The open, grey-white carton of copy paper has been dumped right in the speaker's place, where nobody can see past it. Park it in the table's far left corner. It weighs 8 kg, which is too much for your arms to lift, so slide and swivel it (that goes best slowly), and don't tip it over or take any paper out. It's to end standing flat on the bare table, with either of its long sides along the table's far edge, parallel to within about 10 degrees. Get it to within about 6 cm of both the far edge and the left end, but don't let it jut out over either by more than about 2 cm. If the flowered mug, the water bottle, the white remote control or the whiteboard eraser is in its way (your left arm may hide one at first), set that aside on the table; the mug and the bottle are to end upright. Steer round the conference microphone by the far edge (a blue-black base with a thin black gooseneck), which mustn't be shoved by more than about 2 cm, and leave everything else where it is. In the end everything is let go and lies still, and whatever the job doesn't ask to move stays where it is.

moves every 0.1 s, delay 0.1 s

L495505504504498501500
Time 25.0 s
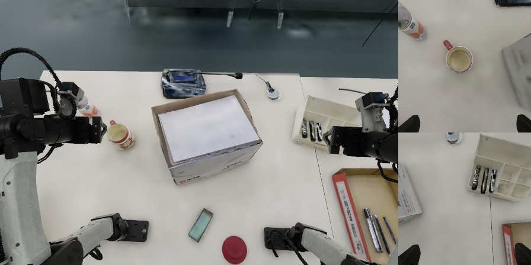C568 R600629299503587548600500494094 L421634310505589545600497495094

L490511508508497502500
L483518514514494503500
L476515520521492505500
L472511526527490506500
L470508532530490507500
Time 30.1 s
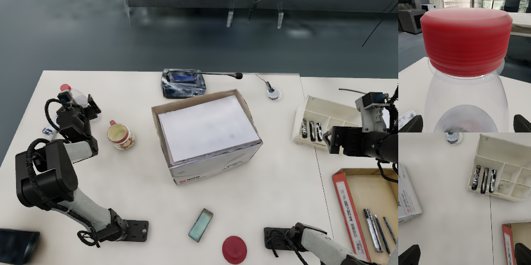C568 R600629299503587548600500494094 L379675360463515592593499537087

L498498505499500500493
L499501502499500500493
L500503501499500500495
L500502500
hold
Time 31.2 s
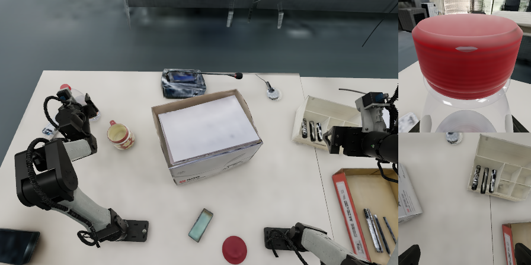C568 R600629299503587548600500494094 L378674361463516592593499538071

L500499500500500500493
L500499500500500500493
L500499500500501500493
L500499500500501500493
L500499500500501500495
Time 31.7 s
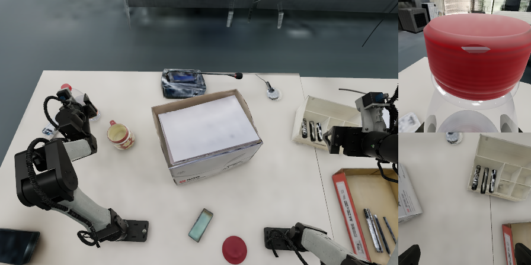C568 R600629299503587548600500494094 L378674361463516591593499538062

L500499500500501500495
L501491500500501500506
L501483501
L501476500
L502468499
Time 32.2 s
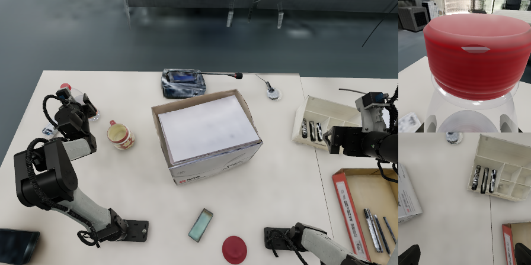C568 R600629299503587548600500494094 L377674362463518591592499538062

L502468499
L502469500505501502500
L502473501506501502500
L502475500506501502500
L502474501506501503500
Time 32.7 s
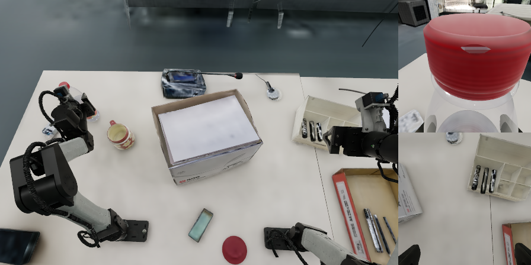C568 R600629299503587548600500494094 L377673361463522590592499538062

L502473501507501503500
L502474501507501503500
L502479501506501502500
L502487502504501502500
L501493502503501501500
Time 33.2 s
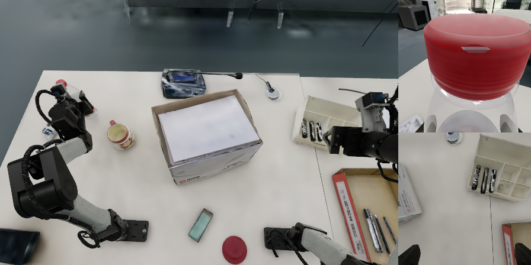C568 R600629299503587548600500494094 L377668361463519591592499538062

L501495502
L501496502
L501497502
L501499501
hold
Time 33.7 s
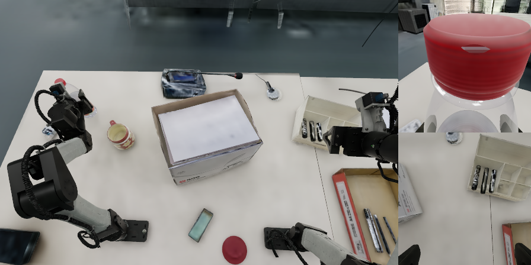C568 R600629299503587548600500494094 L377666361463516591593499538062

hold
L501502500
L500502500
L500503500
L500502500
L500502500
L500502500
L500502500
L500502500
L500502500
L492502489499496500500
L483503478499493500500
L474503466499490500500
L470503457499488500500
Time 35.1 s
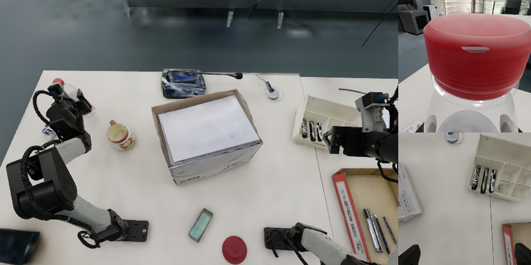C568 R600629299503587548600500494094 L375666360461515591592499539062

L470504454499487500500
L481504466499490500500
L481504466499490500500
L478505463499489500500
L472506456499487500500
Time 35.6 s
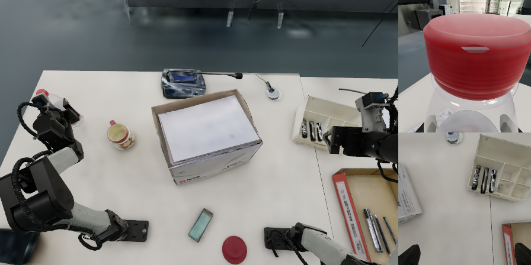C568 R600629299503587548600500494094 L365665348451516586587499549062

L477505463499488500500
L479505464500489500500
L479505462500488500500
L475506456499487500500
L479506462499488500500
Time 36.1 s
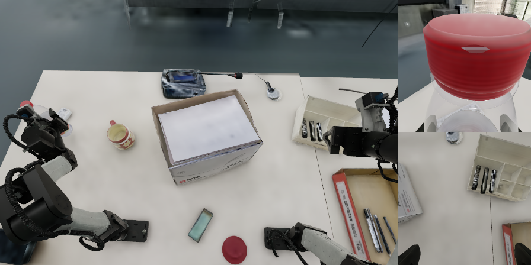C568 R600629299503587548600500494094 L355665336441515579580499560062

L480505463499489500500
L480506463499489499500
L475507456499487499500
L481507463499489499500
L484508464499490499500
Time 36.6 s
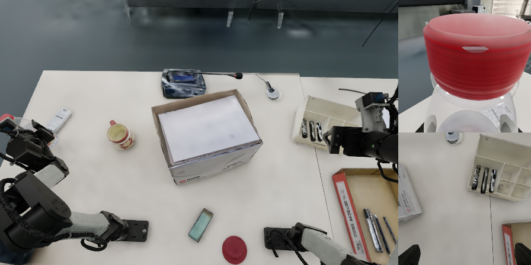C568 R600629299503587548600500494094 L343664323430515570571499570062

L484508464499490499500
L479508458499488499500
L483507465499490499500
L485507466499490499500
L484507465499490499500
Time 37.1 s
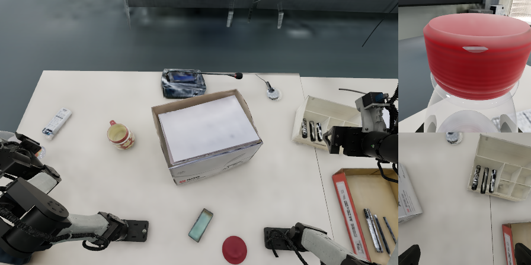C568 R600629299503587548600500494094 L334665311422515561561499579062

L479507459499489499500
L483507466499491499500
L484507468499491499500
L483507470499492499500
L477507464499490499500
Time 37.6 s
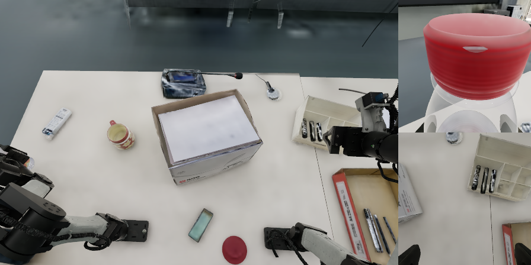C568 R600629299503587548600500494094 L325665298415515551551499586062

L480507470499492499500
L479507472499492499500
L477510473499492498500
L474513468499490498500
L478514473499492497500
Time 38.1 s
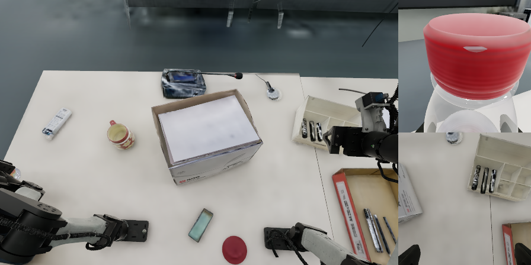C568 R600629299503587548600500494094 L317663285409513540540499592062

L482518477499493497500
L484519481499494497500
L484520481499494498500
L486519482499494498500
L491518488499496499500
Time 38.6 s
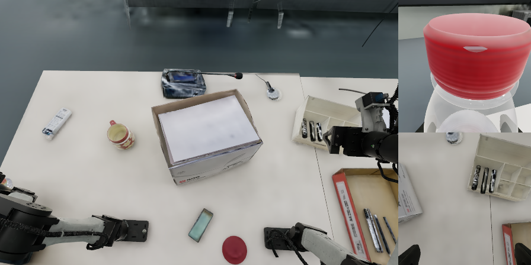C568 R600629299503587548600500494094 L310666277406515532532498595062

L494517493
L496518496
L497518496
L498518496
L499520496
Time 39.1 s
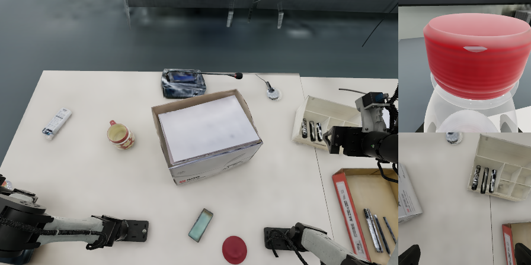C568 R600629299503587548600500494094 L308669276406515531531498595062

L500521495
L500521495499498498500
L501519495499498497500
L502518495499498497500
L502518495499498497500
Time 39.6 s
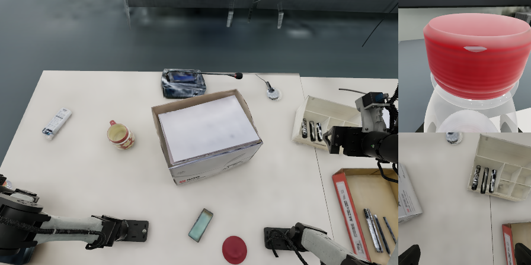C568 R600629299503587548600500494094 L307670276406513531531499595062

L502518495499498497500
L502519495499498496500
L502519495499498496524
L503515495499499496524
L503511496499499497515
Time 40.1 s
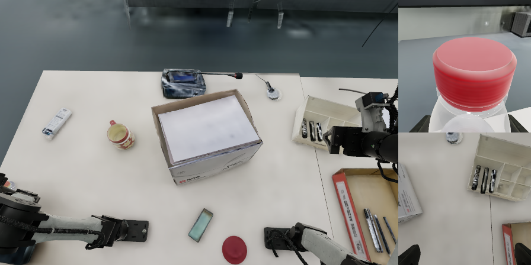C568 R600629299503587548600500494094 L307672276406513531531499595078

L503511497499499497500
L502509499499499497500
L501507499
L501504500
L501504500
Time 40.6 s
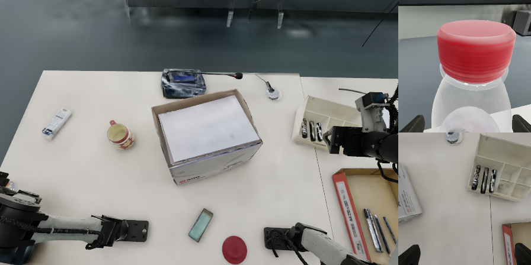C568 R600629299503587548600500494094 L308673275406514530530499595085

L501504500
L501504500
L501503500
L500503500
L500503501
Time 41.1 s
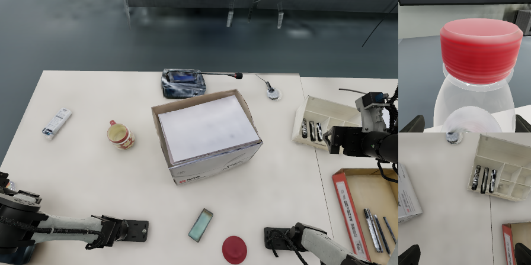C568 R600629299503587548600500494094 L308674274405515529529499596085

L500502501
hold
hold
hold
hold
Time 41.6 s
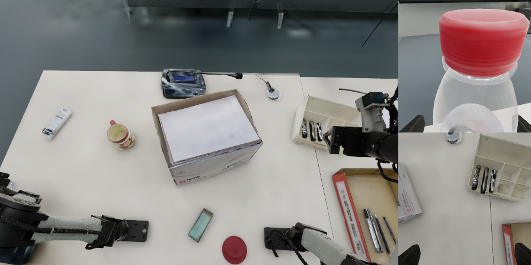C568 R600629299503587548600500494094 L308675274406516529529499596085

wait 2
L511494497
L523490494
L536484491500501501508
L540469490500502504508
L539461492500502506505
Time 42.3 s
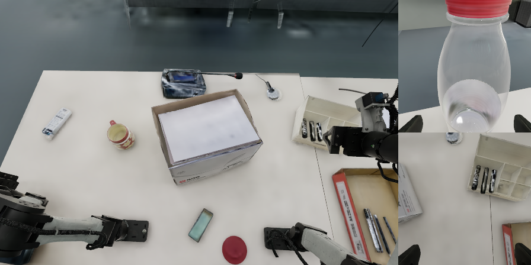C568 R600629299503587548600500494094 L315677272406521528529499596091

L536461502494507505500
L535466510488512503500
L530471517483517501500
L528479525481520499500
L525488530479523497500
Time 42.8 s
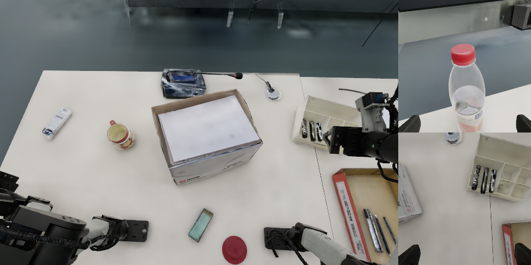C568 R600629299503587548600500494094 L327662270407517532534509594093

L522487533479524497500
L519480534480525498500
L518477534482525499500
L518480534483526498500
L518485533484526497500
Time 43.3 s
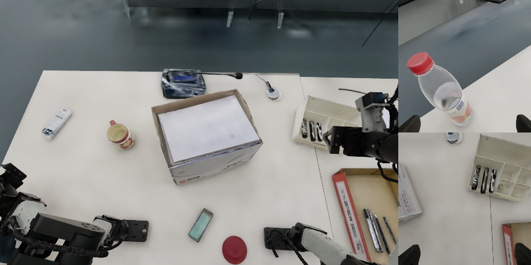C568 R600629299503587548600500494094 L333660279418533547555527579093

L518488533484527496495
L518489534485527495495
L516495535486527493500
L516502535487527491500
L515507534488527489500
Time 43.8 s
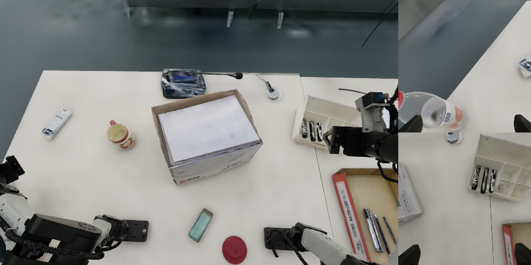C568 R600629299503587548600500494094 L336657289434547558575536556089

L515507533489528489500
L514506534490528489500
L515507534491528488500
L516509535493528487500
L516511534494528486500
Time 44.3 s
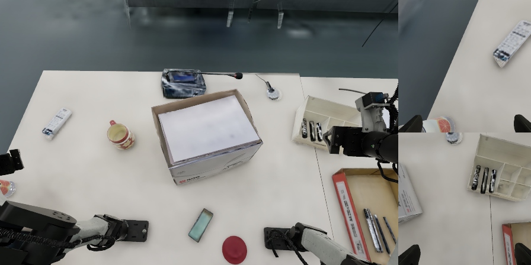C568 R600629299503587548600500494094 L336662300457565563590532528089

L515514534495528485495
L515515535496528485495
L515517536498528484500
L516518536499528483500
L515520537501527483500
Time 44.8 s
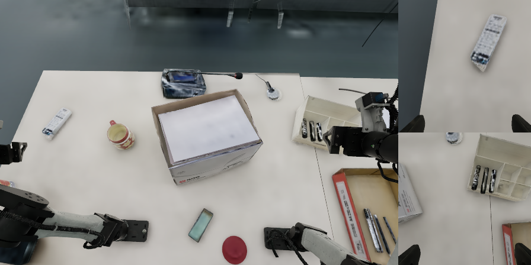C568 R600629299503587548600500494094 L334670312486576563598519499085

L514522537503527483500
L518515528504521485500
L518513525505519486500
L518508522505517487500
L513506525507516489500
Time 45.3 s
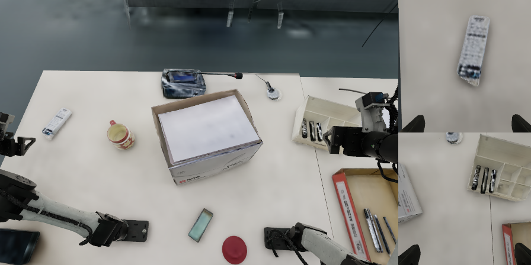C568 R600629299503587548600500494094 L332681323510578562597507476085

L516508522506514489500
L520506517505512488500
L519502515505510489500
L517499514506509490500
L517499512506508490500
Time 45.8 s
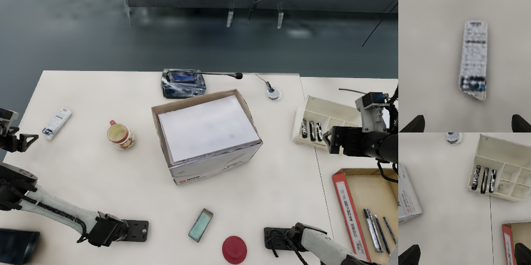C568 R600629299503587548600500494094 L331686329520576561593504465085

L517500512505508490500
L517500512505507490500
L517500512505507490500
L519499510504506490500
L519497508504505490500
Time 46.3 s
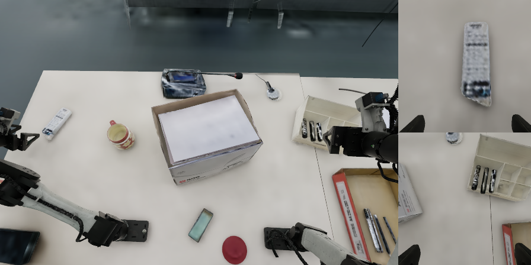C568 R600629299503587548600500494094 L330689331524575561592503460085

L520495506504504490500
L518494506504504491500
L517494507504504492500
L517494507505503492500
L517496505504503492500
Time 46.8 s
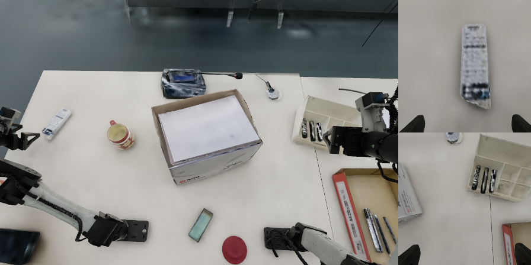C568 R600629299503587548600500494094 L331689332527574561591502458085

L513497503503502493500
L509499501501501495500
L504500500
hold
hold
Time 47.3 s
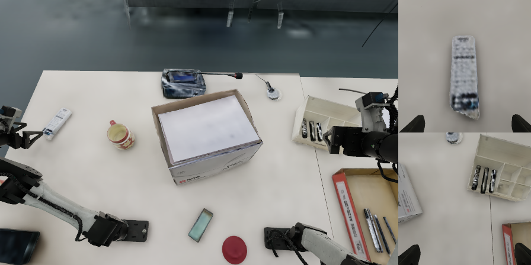C568 R600629299503587548600500494094 L335687333533571563590497456085

L498502500
hold
hold
L498499500
L498499500
L498499500
L498499500
L498499500
L498499500
L498499500
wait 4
L502508508
L505516515
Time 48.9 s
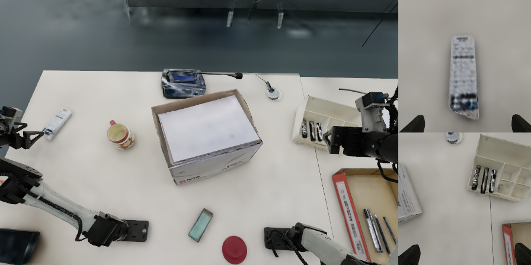C568 R600629299503587548600500494094 L335688333533571563590497456085

L509527523
L513532528499499500500
L508523524
L505522523500497502500
L502521522501496503500
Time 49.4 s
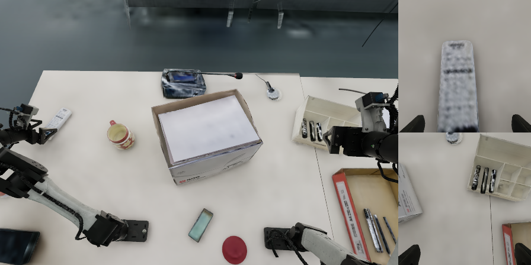C568 R600629299503587548600500494094 L341698342536570561589495454085

L503524520500496502500
L504523519500497502500
L500513513500498502495
L498511506499498501495
L497511499498497500492
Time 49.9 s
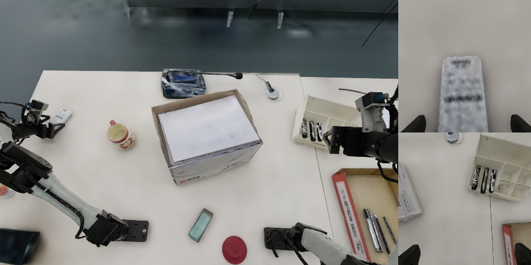C568 R600629299503587548600500494094 L343703350533570563589498455082

L497511497498497499492
L498511497498498499492
L499511496498498499492
L499511496498498499492
L500510496498499499492
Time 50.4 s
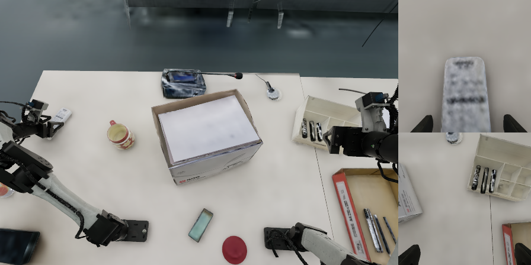C568 R600629299503587548600500494094 L343704350532570563590498456067

L499505497499499500494
L499502499
hold
L500498500
L500497500
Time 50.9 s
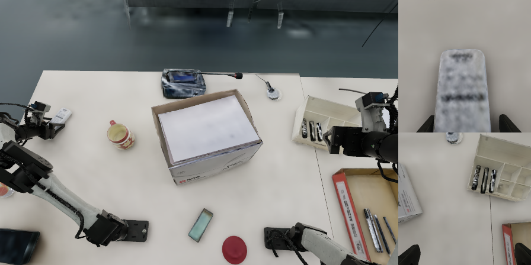C568 R600629299503587548600500494094 L343707349532571563590497457060

L500497500500500500495
L500497500500500500495
L500496500500500500492
L499496500500500500492
L499496501500500500492
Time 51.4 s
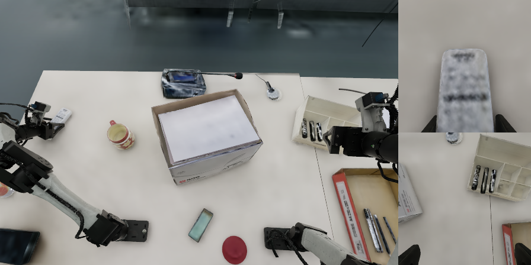C568 R600629299503587548600500494094 L343707349532571563590497457052

L500496501500500500492
L500496501500500500492
L499496500500500500495
L499496500500500500495
L499484501501500500506
